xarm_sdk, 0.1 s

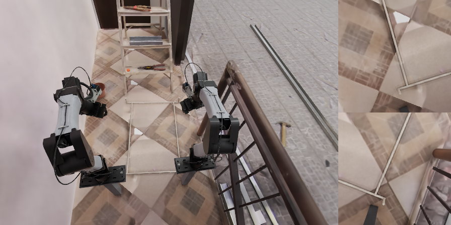R 262 -243 556, 28 5 -96, 31 -95 4, 85. L 273 234 576, 34 -23 -91, -36 -93 10, 84. Camera -257 8 1303, 55 -14 -82, -16 -99 7
right.set_servo_cartesian([261.6, -242.8, 556.1, 177.5, -16.3, 18.8])
right.set_gripper_position(780)
left.set_servo_cartesian([272.7, 234.2, 576.3, 174.0, -23.1, -18.9])
left.set_gripper_position(771)

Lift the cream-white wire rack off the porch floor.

right.set_servo_cartesian([255.7, -232.3, 521.6, 176.6, -14.8, 25.0])
right.set_gripper_position(753)
left.set_servo_cartesian([268.5, 216.3, 545.0, 171.6, -24.3, -25.5])
left.set_gripper_position(768)
